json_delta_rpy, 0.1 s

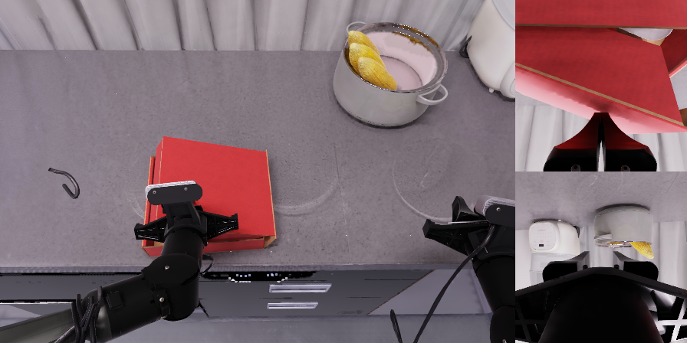R 229 -347 201, 89 -20 -41, 22 98 0, 27. L 275 108 130, 79 7 -61, -9 100 1, 0. Camera -8 -2 711, 52 -2 -85, -3 -100 0

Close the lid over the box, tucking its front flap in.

{"left": {"position": {"x": 0.4, "y": 2.2, "z": -2.4}, "rotation": {"roll": 0.0, "pitch": 0.4, "yaw": 0.2}}}
